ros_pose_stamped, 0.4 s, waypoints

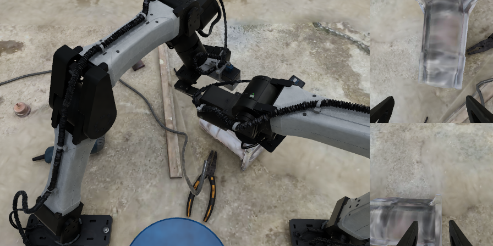R 219 -147 160, 47 -38 -80, -67 -74 -4, 39. L 325 -26 148, -18 -45 -88, -78 60 -15, 94. Camera -107 26 775, 47 2 -88, 2 -100 -1
right_pose: {position: {x: 0.2189, y: -0.1467, z: 0.1601}, orientation: {x: 0.883, y: -0.347, z: 0.302, w: 0.095}}
right_gripper: {position: 0.0389}
left_pose: {position: {x: 0.3251, y: -0.0261, z: 0.1482}, orientation: {x: 0.412, y: -0.877, z: 0.169, w: 0.184}}
left_gripper: {position: 0.0940}

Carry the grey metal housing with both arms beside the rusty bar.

right_pose: {position: {x: 0.2155, y: -0.1493, z: 0.1639}, orientation: {x: 0.871, y: -0.350, z: 0.318, w: 0.129}}
right_gripper: {position: 0.0384}
left_pose: {position: {x: 0.3094, y: -0.0375, z: 0.1429}, orientation: {x: 0.370, y: -0.891, z: 0.146, w: 0.220}}
